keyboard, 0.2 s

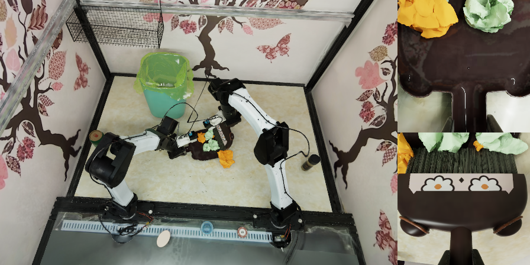R 161 842 544, 23 97 7, -33 0 94, 22. L -56 959 463, 47 87 17, 33 0 -94, 29. Camera 983, 2 86 51, 100 -2 0

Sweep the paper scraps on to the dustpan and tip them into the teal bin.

R> a6 f2 j2 x22 L> x29
